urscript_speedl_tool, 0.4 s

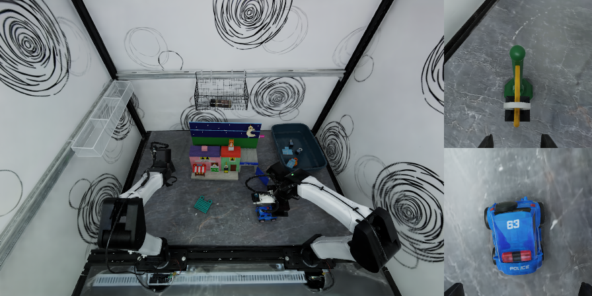R 222 784 320, -15 99 2, -1 -2 100, 88. L -305 766 511, -36 70 62, 87 0 50, 36. Camera 890, 0 77 64, 100 0 0

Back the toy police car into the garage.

speedl(in_tool([0.000, -0.008, 0.023, 0.01, 0.00, 0.01]), a=5) # right
rq_move(1) # right
speedl(in_tool([0.000, 0.000, 0.000, 0.00, 0.00, 0.00]), a=5) # left
rq_move(150) # left
